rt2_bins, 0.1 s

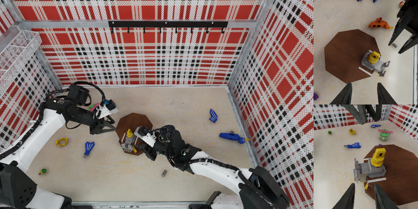R 240 5 177, 38 83 -41, 92 -40 3, 31. L 297 118 227, 14 -70 -70, -96 -28 9, 37. Camera -124 -61 876, 64 -1 -77, -1 -100 1

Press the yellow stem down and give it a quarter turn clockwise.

0 125 128 125 133 125 119 170 125 121 132 139 135 149 156
